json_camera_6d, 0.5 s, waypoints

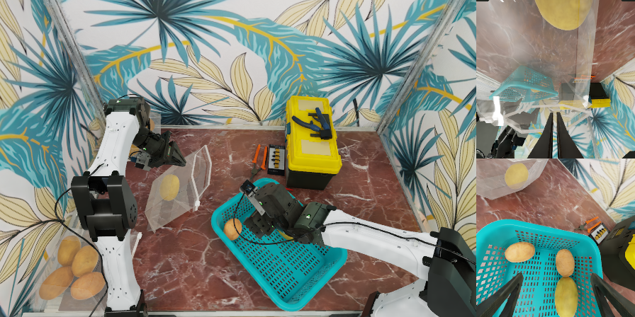R 63 141 815, -32 -4 95, 68 -71 20, 92. L -170 12 845, 61 48 63, 1 -80 60, 4. Camera 875, 3 -63 -78
{"right": {"position": [0.063, 0.141, 0.815], "rotation": [-0.660, -0.707, -0.254, 0.678, -0.706, 0.205], "gripper": 0.092}, "left": {"position": [-0.170, 0.012, 0.845], "rotation": [-0.794, 0.359, 0.491, 0.008, -0.801, 0.598], "gripper": 0.004}}

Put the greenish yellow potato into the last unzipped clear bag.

{"right": {"position": [0.110, 0.155, 0.828], "rotation": [-0.635, -0.756, -0.156, 0.762, -0.647, 0.033], "gripper": 0.093}, "left": {"position": [-0.170, 0.013, 0.845], "rotation": [-0.796, 0.355, 0.491, 0.011, -0.802, 0.597], "gripper": 0.000}}
